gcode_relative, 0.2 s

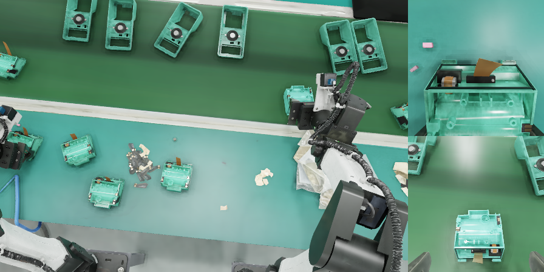R 461 -302 91, 80 11 -59, 12 -99 -1, 94. L 271 470 30, 31 -9 -95, -19 -98 3, 72. Camera 66 -42 865, 33 2 -94, 9 -100 1

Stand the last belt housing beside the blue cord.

T1 G91 G1 X0.0 Y0.0 Z0.0 A0.0 B0.0 C0.0 S94.0
T2 G91 G1 X-3.0 Y-0.6 Z-4.3 A-0.4 B0.1 C0.3 S65.9
